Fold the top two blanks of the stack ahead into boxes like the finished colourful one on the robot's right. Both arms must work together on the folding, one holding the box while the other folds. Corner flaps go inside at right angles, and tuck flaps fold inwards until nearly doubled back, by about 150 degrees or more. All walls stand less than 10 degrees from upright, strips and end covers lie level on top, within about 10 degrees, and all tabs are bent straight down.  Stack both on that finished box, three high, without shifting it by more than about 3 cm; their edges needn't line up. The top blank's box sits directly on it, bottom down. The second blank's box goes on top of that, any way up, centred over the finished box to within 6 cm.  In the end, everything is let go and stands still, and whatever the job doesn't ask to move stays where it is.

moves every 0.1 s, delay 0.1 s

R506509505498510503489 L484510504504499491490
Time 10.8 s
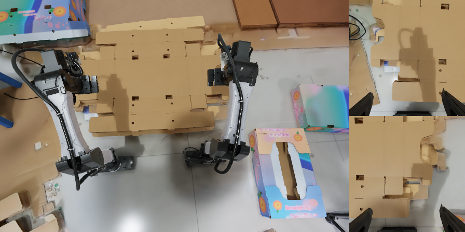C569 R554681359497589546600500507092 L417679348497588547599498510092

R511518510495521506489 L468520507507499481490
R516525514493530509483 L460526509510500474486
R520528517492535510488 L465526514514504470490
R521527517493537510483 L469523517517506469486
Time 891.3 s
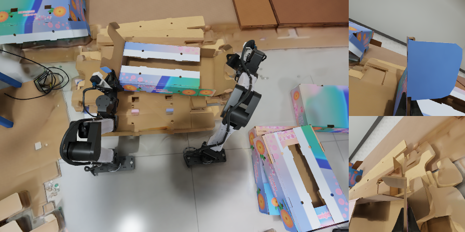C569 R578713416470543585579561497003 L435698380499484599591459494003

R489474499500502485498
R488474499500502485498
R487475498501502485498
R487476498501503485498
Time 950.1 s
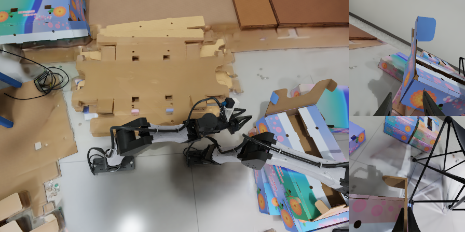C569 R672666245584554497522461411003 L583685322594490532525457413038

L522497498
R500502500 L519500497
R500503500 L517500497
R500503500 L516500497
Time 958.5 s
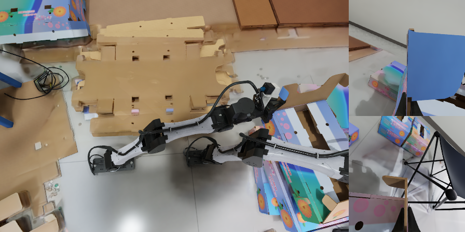C569 R671655249586549488520446419003 L608664326595489529523463410003

R501501500
R501503500
R501503500
R501503500
R501503500
R501503500
R501503500
R501503500
R501503500
R501503500
R498502504 L496499504
R495502508 L493499507
R488501515 L487499513
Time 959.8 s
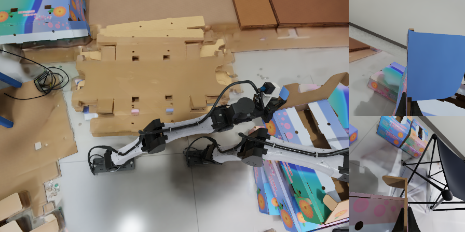C569 R671654249587548488520444420003 L608664326595488529523463410003

R482500521 L480495520500499500497
R473495530501499500498 L469485527
R468490536501497499498 L461478531501498499497
R466490538502496499498 L455477530501496499497
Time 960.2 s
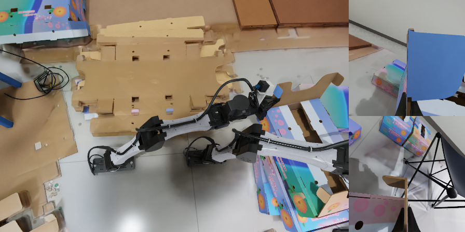C569 R667655255586550487521443420003 L604667331595491528523464410003

R468493538502495499498 L454480527501495499497
R471498537502494500498 L454486524500494500497
R473502537503493501498 L454492522500493501497
R474503537503493502498 L453494520500493501497
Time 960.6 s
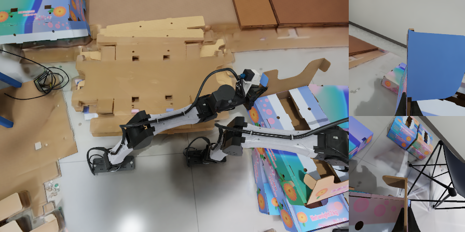C569 R657652266587548491524442422003 L591663340594489533527464411003

R474503537503492502498 L452494519500492501497
R473502538503492501498 L452493518501492501497
R473503538503491501498 L451492517501491501497
R473503539503491501498 L451493516501491501497
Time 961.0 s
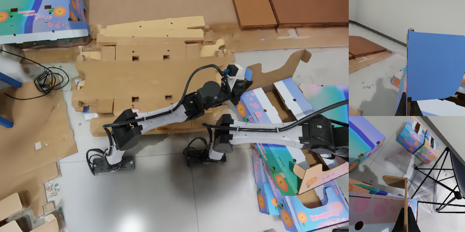C569 R649651278587549497530442425003 L577662345591490540535464413003

R473504540503491502498 L451495516501491501497
R473504540503491502498 L452497517501491501497
R472505540503492502498 L452498517501491501497
R472507539503492503498 L453499516501491501497
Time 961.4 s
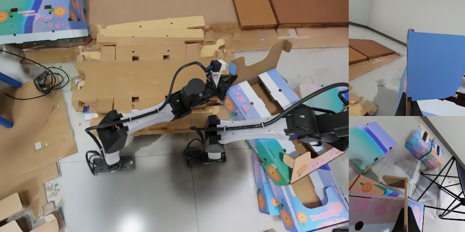C569 R640650290587549506537441428003 L563660351587490549543465417003

R471507538503492503498 L453500515501492501497
R471507537503492503498 L454500514500492501497
R471508536503492503498 L454501513500492501497
R471508536503492503498 L455501513500492501497
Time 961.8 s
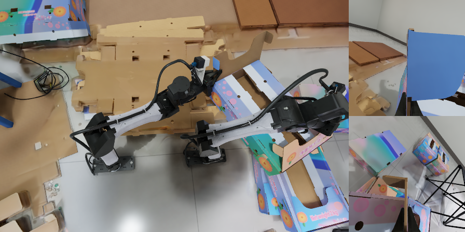C569 R631650303586548514544441432003 L549659356582490557550465421003

R471508536502493503498 L456502513500492501497
R472508536502493503498 L457503513500492502497
R472509535502493503498 L458505512500492502497
R472510534502493503498 L458506511500492502497
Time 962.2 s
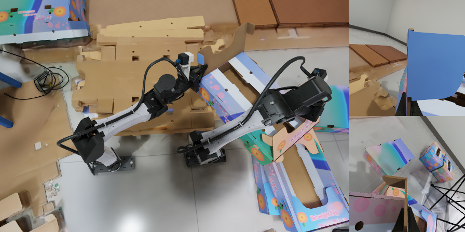C569 R622649315585548522550441436003 L535658360576489564557465426003

R471510534501494503498 L459507511500492502497
R473510531501494503498 L462508510500493502497
R477510526501496504498 L467509508499494502497
R481510520500497504498 L473509506499496502497
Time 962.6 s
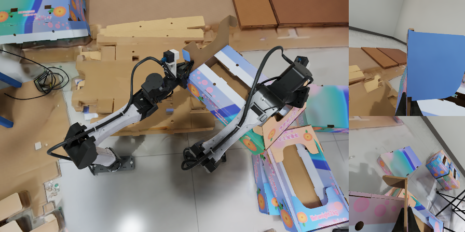C569 R613649327583547530555442440003 L522657364570488570564466431003

R487509512500499503498 L482508504499498502497
R490508510500499503498 L485508503499498502497
R490508510500499503498 L486508502499498502497
R490508510500498503498 L485508502499498502497
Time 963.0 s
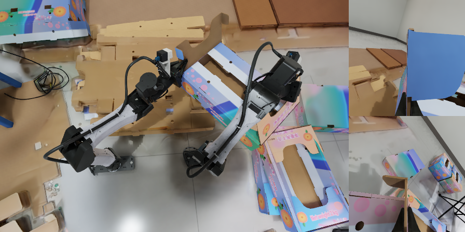C569 R609650332582547532557441442003 L517658366568488572566466433003

R491508510500499503498 L486508502499498502497
R492508509500499503498 L487509502499498502497
R493508509500499504498 L488509502499498502497
R494509509500499504498 L488510502498498502497
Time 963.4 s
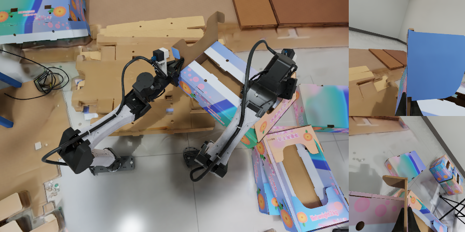C569 R606650334581547534558441443003 L514657366567488574567467434003

R494508510500498503498 L488509502498498502497
R495507508500499503498 L489508501
R496507505500499503498 L492508501
R498507504500500503498 L494509500
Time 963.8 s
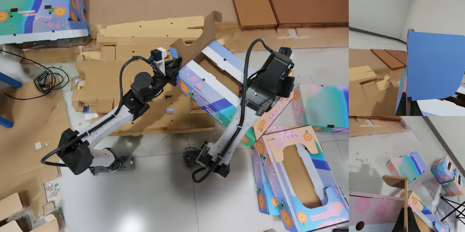C569 R605650336581547535559442444003 L512658367566488575568467435003

R499507503500500503498 L494509500
R499507503499500503498 L494509500
R499507503499500503498 L494509500
R499505503 L496506500
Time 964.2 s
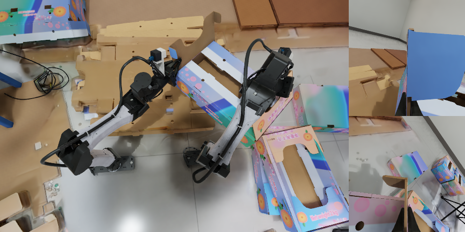C569 R605651336580548535559442444003 L511659367566489575568467435003

R500503502 L497503500
hold
hold
hold
